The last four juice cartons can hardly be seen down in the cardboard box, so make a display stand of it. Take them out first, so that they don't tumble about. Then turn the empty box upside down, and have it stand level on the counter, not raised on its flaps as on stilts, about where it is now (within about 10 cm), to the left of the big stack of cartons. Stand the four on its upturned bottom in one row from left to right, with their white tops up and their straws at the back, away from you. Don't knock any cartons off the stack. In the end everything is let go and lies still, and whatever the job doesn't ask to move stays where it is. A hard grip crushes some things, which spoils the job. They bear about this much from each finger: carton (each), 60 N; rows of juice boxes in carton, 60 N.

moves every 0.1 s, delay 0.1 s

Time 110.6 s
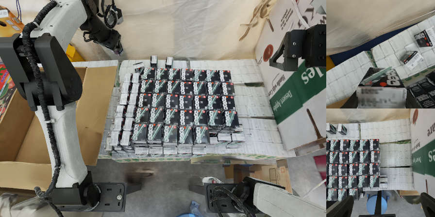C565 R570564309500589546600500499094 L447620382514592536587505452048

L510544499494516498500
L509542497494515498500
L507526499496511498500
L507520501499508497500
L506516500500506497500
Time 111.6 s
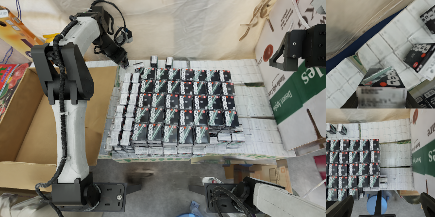C565 R570564309500589546600500499094 L448641381518595524578501437048

L506516502501502496500
L506516502501502497500
L506516501501502497500
L506518500500502497500
L505516499500502497500
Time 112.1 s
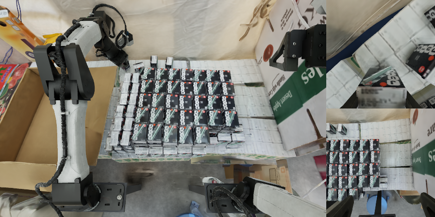C565 R570564309500589546600500499094 L448644381518595525578501437048

L505513499500502497500
L505510499500502497500
L505508499501501497500
L505508499500501497500
L505507499500501497500
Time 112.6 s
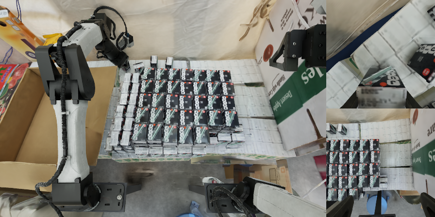C565 R570564309500589546600500499094 L448647381519595524578501437048

L505502501501501497500
L504501501
L502502500
hold
hold
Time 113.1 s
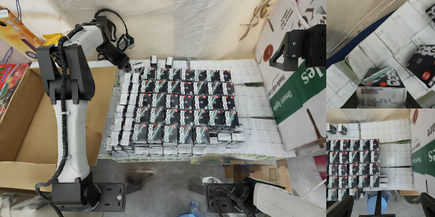C565 R570564309500589546600500499094 L450648381521595525577499436048

hold
hold
L500499499500500500524
L500499499500500500524
L500498499500500500515
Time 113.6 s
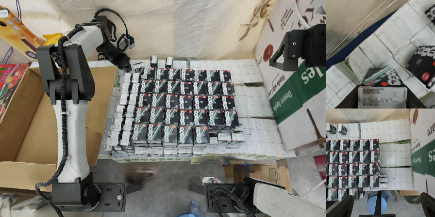C565 R570564309500589546600500499094 L450648381522594525577499436070

L499496499
L499487500
L500478500
L498457499501499500500
L497436500503497500500
L495418498506494499500
L495425498506494499500
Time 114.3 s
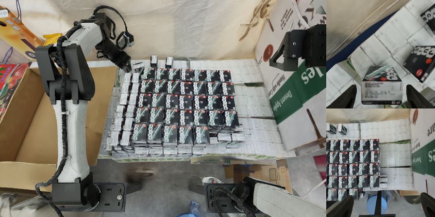C565 R570564309500589546600500499094 L450642381522594524577498436071

L492414499509491499500
L480418492508488498500
L467421483508485497500
L470439483506487498495
L466456482505488498495
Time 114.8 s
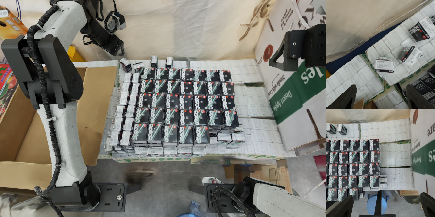C565 R570564309500589546600500499094 L443618378520591535583502445070

L466471484504490499500
L463481479503490498500
L469479487504492499500
L466473489507492500500
L466470490509493500500
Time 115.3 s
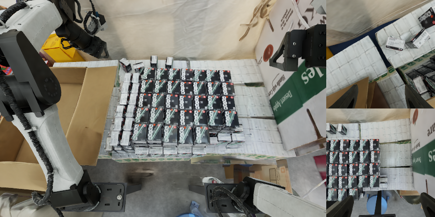C565 R570564309500589546600500499094 L431617371518592535589500454067

L463473484508492500500
L469473489508494500500
L467474490508494501495
L467476488508495501495
L464477483507494501494
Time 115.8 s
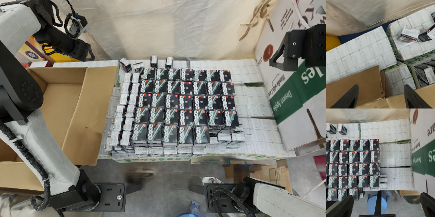C565 R570564309500589546600500499094 L418616364517591539593499462062

L468476487507495501500
L467475488507495502495
L467476487507495502500
L464478482507495501500
L469478485506495501500
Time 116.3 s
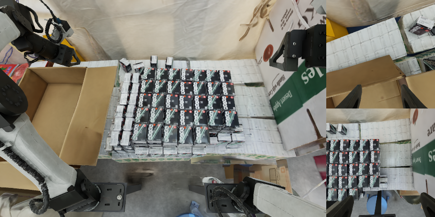C565 R570564309500589546600500499094 L405616357514590541595498470056

L468477485506495502500
L468477485506495502500
L464477482506495502500
L470478485506496502500
L469478484506495502495
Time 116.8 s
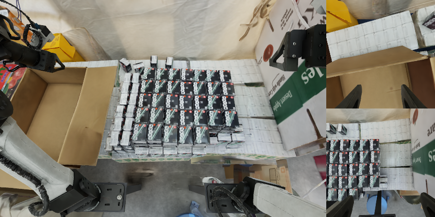C565 R570564309500589546600500499094 L390615350511589544598498479056

L470479483506495501495
L465478481506495501495
L470478484505495502500
L469479484505495502494
L469479484505496502500
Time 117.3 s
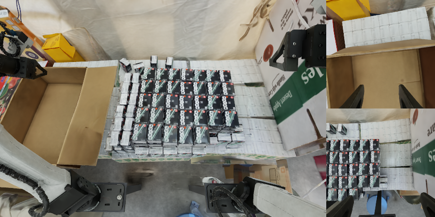C565 R570564309500589546600500499094 L378615343508588547599498487047

L465479483505495502500
L470480486504496502500
L468486486503496501500
L470495486502497500500
L470502485501497499500
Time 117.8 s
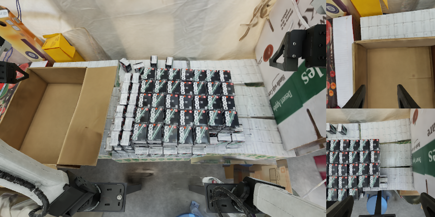C565 R570564309500589546600500499094 L365611337503586552600501492045

L473508485500497498500
L478511488499498498500
L485509494
L488507497
L489506497
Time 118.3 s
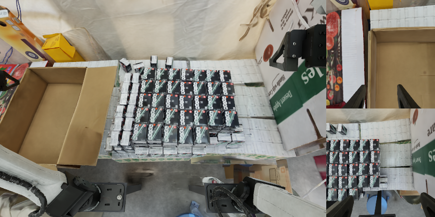C565 R570564309500589546600500499094 L357617332503586551600499496045

L489504497
L489503497
L489502498
L488502499
L488502500502499500500
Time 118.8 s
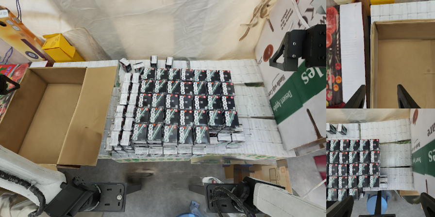C565 R570564309500589546600500499094 L355620331504586550600498495045

L489501500
L491498501
L492496502
L493496502
L493496502
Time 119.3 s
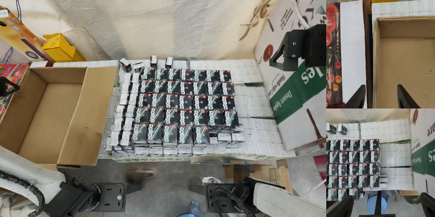C565 R570564309500589546600500499094 L354621330504586551600498496045

L493496502
L494496502
L496498501
hold
hold
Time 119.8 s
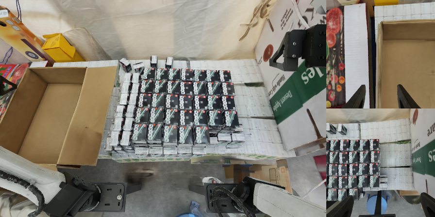C565 R570564309500589546600500499094 L352620331503585552600499496045

hold
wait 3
L500509499
L500516499
L500521499
L502520498
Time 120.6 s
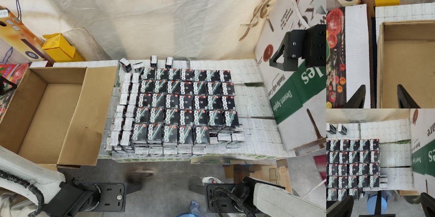C565 R570564309500589546600500499094 L351621331502585553600500496045

L504521497
L504520497
L504519497
L504520497
L504520497
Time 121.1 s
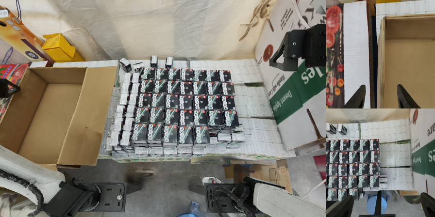C565 R570564309500589546600500499094 L351625332502585553600500496045

L504519497
L504518497
L504515496
L505512496
L505511496
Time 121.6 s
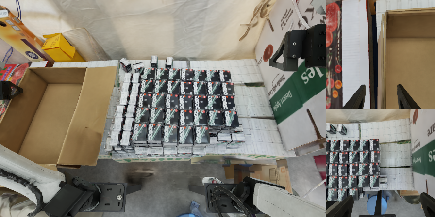C565 R570564309500589546600500499094 L351628332502585553600500496045

L506510496
L506510495
L506510495
L505508496
L502503498
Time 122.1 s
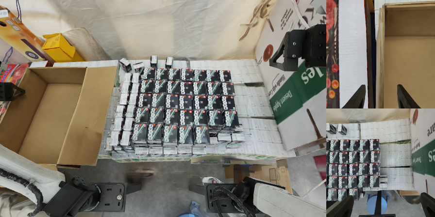C565 R570564309500589546600500499094 L352630331503585552600499496045

hold
hold
hold
hold
L500499500500500500460
L500499500500500500460
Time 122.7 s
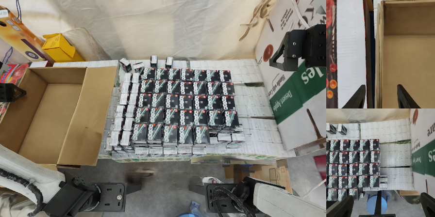C565 R570564309500589546600500499094 L352631331503585552600498496024

L500499500500500500476
L501499500500500500491
L501499500500499500492
L501499500500499500492
hold
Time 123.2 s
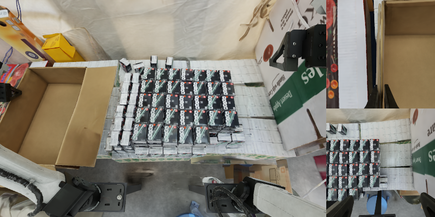C565 R570564309500589546600500499094 L352631331503585552600499496009

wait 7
L500499504
L498499508
L495499515499498499492
L490498521
L491498519
L495499518499498499492
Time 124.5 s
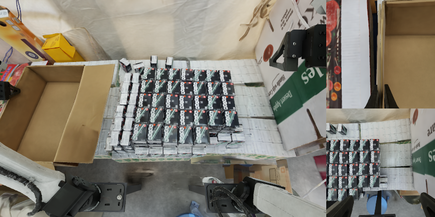C565 R570564309500589546600500499094 L348631334501585553600501497009

L499499516499498498492
L498498517499497498492
L500498515499498498492
L500498514499498498492
L500498513499498498492
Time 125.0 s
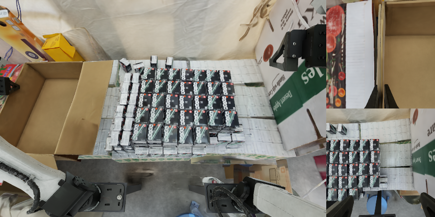C565 R570564309500589546600500499094 L346631338500585553600501498009

L499498514499498498492
L500498513499498498492
L500498512499498498492
L502498509499498497492
L503498507499498498492
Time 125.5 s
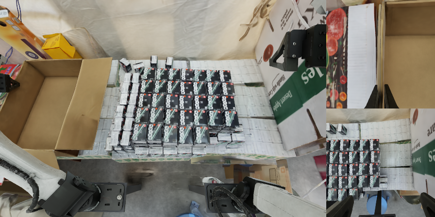C565 R570564309500589546600500499094 L345631341499585553600501499009

L503498506
L504498506
L504498505499499498492
L503498505
L502498503
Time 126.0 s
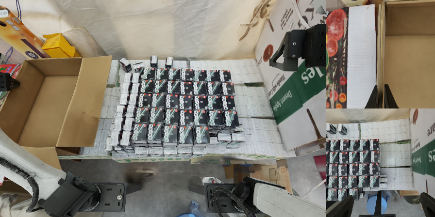C565 R570564309500589546600500499094 L345631343499585552600501500009

hold
L500498498
L500499499
hold
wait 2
L500499499500500500539
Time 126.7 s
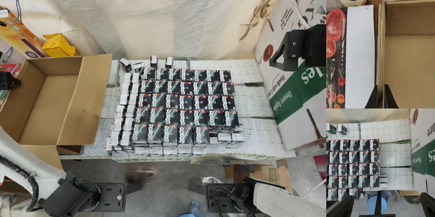C565 R570564309500589546600500499094 L346631343500585552600500500009

L500499499500500500539
L499499500500500500527
L497497502
L496497502
L497499502
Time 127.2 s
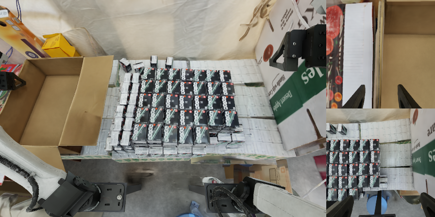C565 R570564309500589546600500499094 L347631342501586551600497502046

L498501501
L499494501
L499487501
L500473501
L501463500
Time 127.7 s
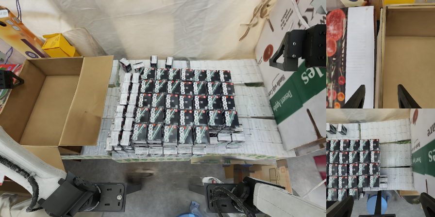C565 R570564309500589546600500499094 L346628343500586552600499502046

L517462500502501499500
L533467499503501497500
L548478498504501496509
L551474505507500499509
L544470511511499502500
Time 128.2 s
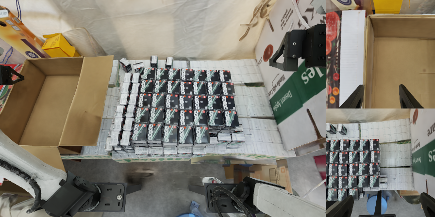C565 R570564309500589546600500499094 L358621341506586551600492500055

L539470514513498503505
L536473514514498503505
L535476512513497503500
L537476513514498503506
L538475513514498503506
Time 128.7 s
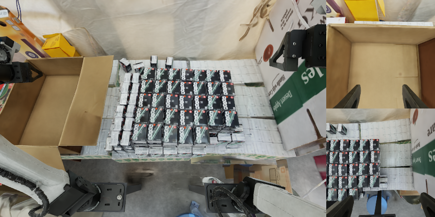C565 R570564309500589546600500499094 L376618344508581558600490500062

L537475513514497503500
L537475513514497502505
L537475512514497502505
L536476511514497502500
L537479510514497502505
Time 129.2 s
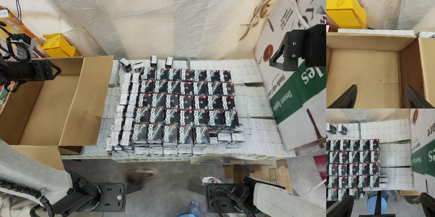C565 R570564309500589546600500499094 L392615346509576565599488499069

L535482510514496502505
L530485509513496503500
L520485508512495504500
L511487507511495505500
L506488506510494505500
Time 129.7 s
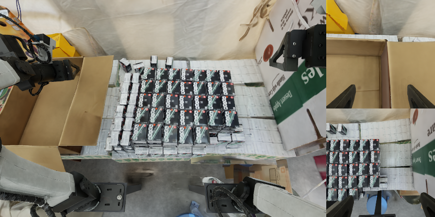C565 R570564309500589546600500499094 L409615348512569571599485498074

L505490505509495505500
L504490505508495505500
L502489504508496505500
L501488503508496505500
L501488503508496505500
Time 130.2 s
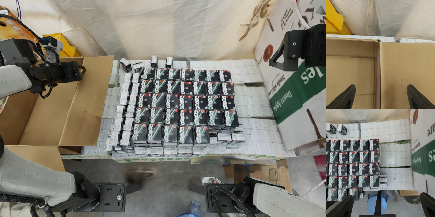C565 R570564309500589546600500499094 L413618349512567573599484499074

L502489503508496505500
L501488503508496505500
L499487502507496505500
L496485502507496505500
L494484502507497506500
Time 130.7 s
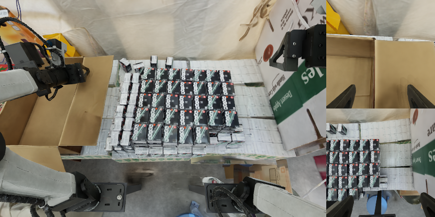C565 R570564309500589546600500499094 L415619349511566574599484499074

L495484502506497506500
L495485501506497505500
L495486501506497505500
L496487502505497504500
L497491502504498503500
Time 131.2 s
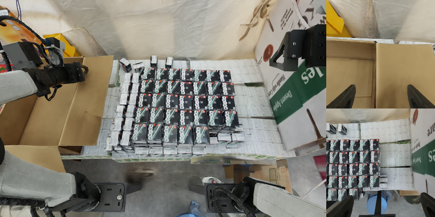C565 R570564309500589546600500499094 L414616349508564577599487500074

L498497501
hold
hold
hold
hold
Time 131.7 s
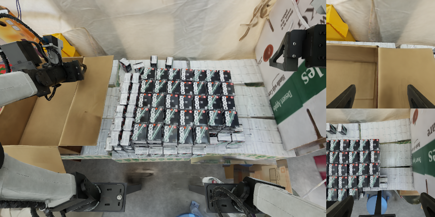C565 R570564309500589546600500499094 L414615350506562578599489501074

L501509500
L501517500
L501517500
L501521500
L500524501
L501528501497501499500
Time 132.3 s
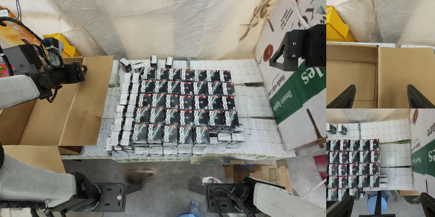C565 R570564309500589546600500499094 L414616350505560580600490501074

L501526500496501499500
L501523501497501499500
L501522500497501499500
L502524500497501499500
L502526499496501499500
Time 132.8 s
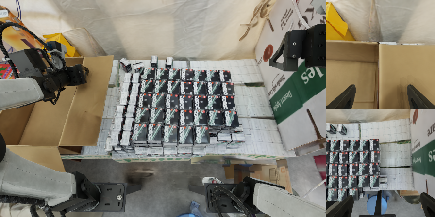C565 R570564309500589546600500499094 L414620350505560580599490501074

L502526499496501499500
L502523499497501499500
L502520499497501499500
L502519498496501499500
L502519498496501498500
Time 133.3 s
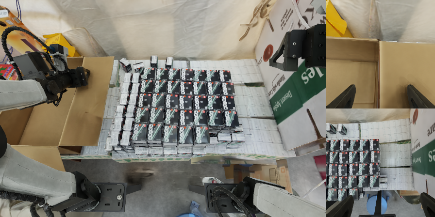C565 R570564309500589546600500499094 L414622350505560580600490501074

L502518498496501498500
L502519498495501498500
L502516498496501499500
L502510498497501499500
L502504499
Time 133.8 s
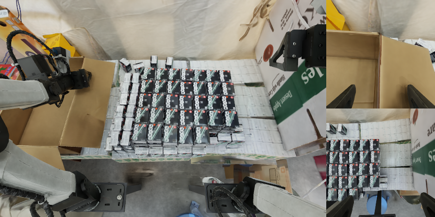C565 R570564309500589546600500499094 L414626350506562578599489501074

L502501499
L502501499
L501501499
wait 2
L501501499499500500460
L501501499499500500460
